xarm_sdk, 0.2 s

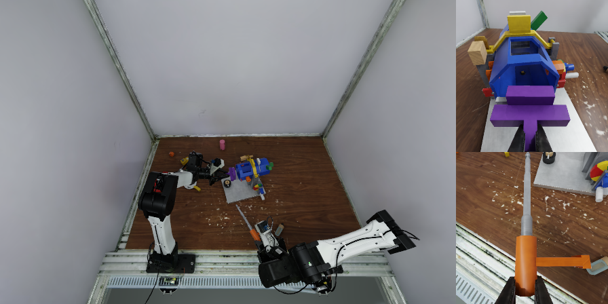R 49 -56 160, 60 39 -70, 48 -87 -9, 20. L 381 71 112, 11 -95 -28, -99 -11 0, 12. Camera -130 49 910, 64 2 -77, 0 -100 -2
right.set_servo_cartesian([49.1, -56.4, 159.8, -173.0, -45.4, 23.6])
right.set_gripper_position(177)
left.set_servo_cartesian([381.0, 71.5, 111.9, 179.9, -73.6, -83.6])
left.set_gripper_position(105)

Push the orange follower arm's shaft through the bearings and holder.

right.set_servo_cartesian([75.9, -69.7, 144.4, -179.2, -45.1, 25.3])
right.set_gripper_position(62)
left.set_servo_cartesian([381.0, 71.5, 111.6, 179.9, -73.6, -83.6])
left.set_gripper_position(0)
